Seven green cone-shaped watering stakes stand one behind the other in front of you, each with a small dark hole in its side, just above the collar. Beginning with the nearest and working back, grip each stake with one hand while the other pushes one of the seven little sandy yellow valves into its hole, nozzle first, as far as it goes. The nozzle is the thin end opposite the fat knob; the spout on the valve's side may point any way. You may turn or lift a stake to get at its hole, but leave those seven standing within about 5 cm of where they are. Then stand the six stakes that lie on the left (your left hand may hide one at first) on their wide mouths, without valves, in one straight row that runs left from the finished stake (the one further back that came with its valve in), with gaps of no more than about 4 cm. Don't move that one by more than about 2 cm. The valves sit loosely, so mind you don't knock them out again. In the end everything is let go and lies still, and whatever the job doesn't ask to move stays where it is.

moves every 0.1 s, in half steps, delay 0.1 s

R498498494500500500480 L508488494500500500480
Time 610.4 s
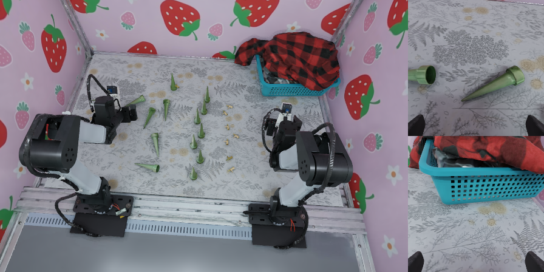C560 R583697388524526593597489478094 L421705400501552585600495503094

R493496488500500500480 L513474487500500500480
R485494481496500500469 L528458472498504502470
R478490475494500500479 L544442459498506504480
R483490479496502500490 L534458464498504504490
R479500479486502503479 L535474456490506507480
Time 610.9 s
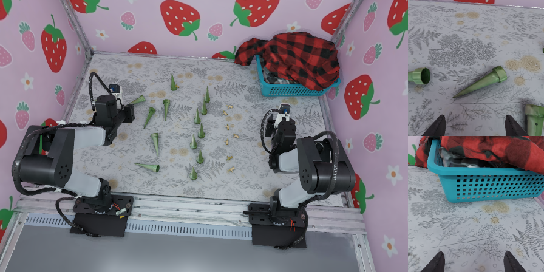C560 R580695386522527594597489481055 L427698396503552586600496499056

R473510478476502503479 L537484450485510509480
R473506480476502503489 L537484452485512509490
R471502488474504504488 L543472451487516511500
R469510490466504504488 L545470449485518515500
R473510490470504504494 L540470462487516513500
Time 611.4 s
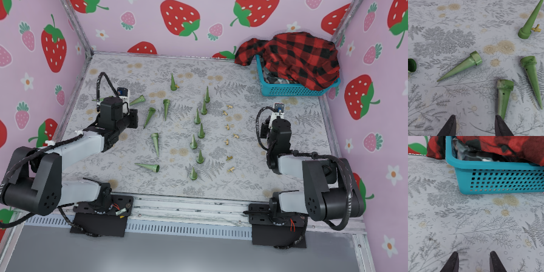C560 R572695383517539590598488487023 L437695385510560580599500488036

R473510488466506504500 L542466459487518515500
R469514486462506504500 L543470451485520519500
R475508489470506502500 L536474460489518517500
R473506488470504502500 L537472456489520517500
R473514484464504502500 L539474452485522519500
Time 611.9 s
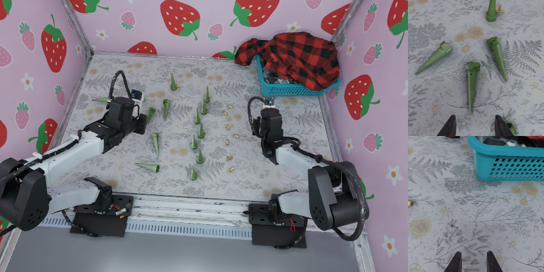C560 R564695382514556582599488491023 L446691377516567572596506474036

R479508489470504502500 L530474462489516517500
R475508491468504502500 L536470460489520515500
R469514488464502502500 L535474454489520517500
R457514489458500502500 L547472445485526521500
R453512489456498505500 L553474443483530521500
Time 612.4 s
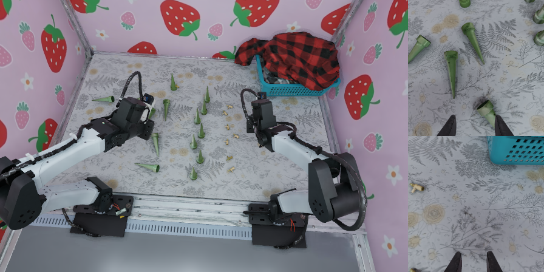C560 R557696383512571570599488496023 L456688367521575562589511456036

R455516485454498505500 L545480445481528523500
R457520481452498505500 L541490443479528523500
R457522479452498505500 L539494442479528525500
R457520477450496505500 L539492442479528525500
R457520477450496505500 L539492444479530523500
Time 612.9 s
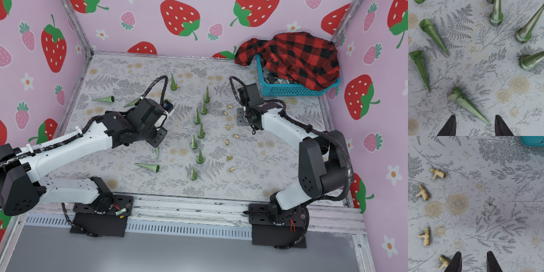C560 R548697385507585553600491501023 L467685358523584549578515439036

R458520474450496503500 L539492446479530523500
R460522472450496503500 L537496446479532521500
R462524470448494503500 L539498444479532521500
R466524468448494503500 L537498444477534521500
R466526468448494503500 L537498444477534523500
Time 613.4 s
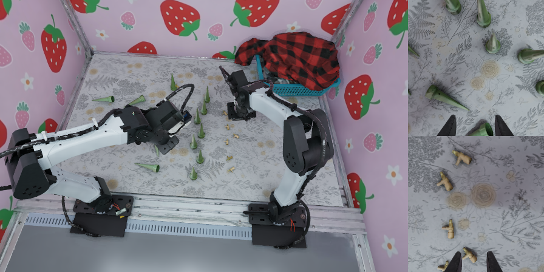C560 R538701387502596527600496507023 L477685348520592533560515422036

R470528464450494503500 L535500446477534523500
R474530463452494501500 L531502444477534523500
R484532461462496500500 L527504444477536523500
R490532463470496498500 L527504446475536524500
R496530464478496497500 L525506446475536524500
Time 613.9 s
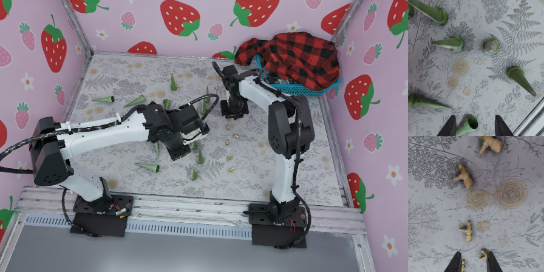C560 R533707386498600507600501509023 L487686339514597517541510409036

R498524472484496497500 L521508451477534521500
R501518476488498497500 L510506459481526517500
R501512478490498497500 L504504464485520515500
R503512476490498497500 L504504470487516513500
R502512474488498497500 L506504470489514513500
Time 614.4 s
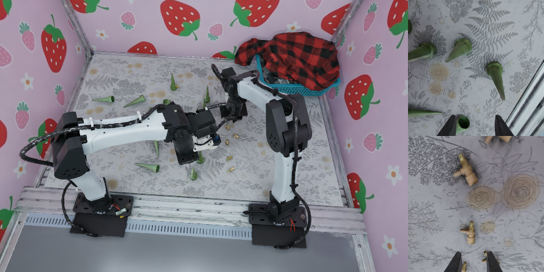C560 R533709386498600506600502510023 L492688334508599507526505404036

R504512474488498497500 L504504474491512511500
R504512474488498497500 L499500478492510508500
R504512474488498495500 L497502482492508506500
R504510474488498495500 L497504484494506506500
R505508478490498497500 L501508482494506506500
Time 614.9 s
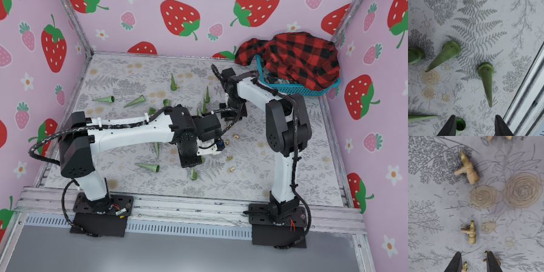C560 R532709385498600504599502510023 L493689332506600504522503403036

R505504486494498496500 L501510482494506506500
R504500492 L499508486494504506500
L497504490496504506500
L497502490496502504500
L497500490496502504500
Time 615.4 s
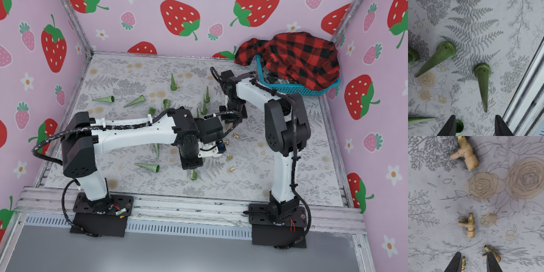C560 R533710382499600500599501511023 L494690331505600503521502402036

L495500490
L495500490496502504500
L496500492
L496498494
L496496496
L498496498
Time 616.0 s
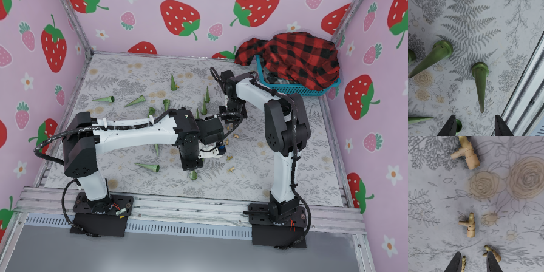C560 R533710382499600500599501511023 L494691330503600502520501402036

hold
hold
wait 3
R498508502500502500500 L502510500
R496516500500504502500 L504518498500504500500
R494532500500506502500 L508538496500506500500
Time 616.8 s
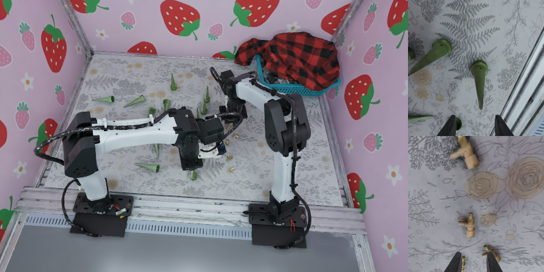C560 R533710382500600500599500511023 L494690330503600502520501402036

R492546498500508500500 L510556491500508500500
R492546500500510500500 L504576492498510500500
R492542504500510502500 L502582496498510500500
R494526506502508502500 L504574502498510498500
R496514508502506502500 L508564504500508496500
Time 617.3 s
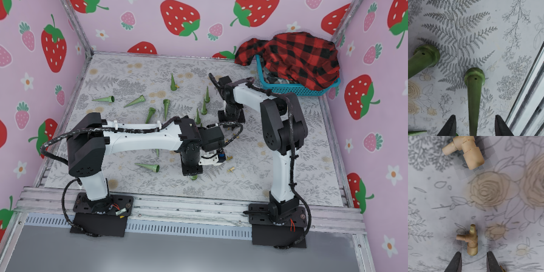C560 R532717381500600499600500509023 L494700328501600500514500401036

R498508506502506502500 L508550506500504494500
R498506504 L504544504
R500508502 L502530504
R500508500 L498522502
R500506500 L496516502
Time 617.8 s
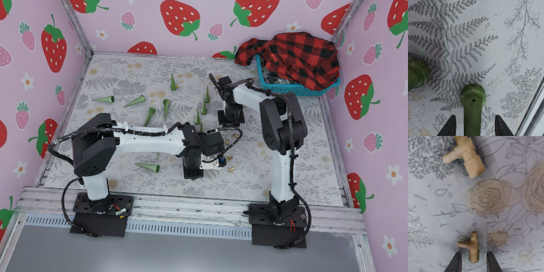C560 R532718382500600500600500508023 L495707328504600500511499401036

R500504500 L492516502
R500504500498502500477 L490516501
R500504500500500500477 L490516501
R500502500500500500493 L492512500500500502464
R500502500500500500493 L496508502500500502464
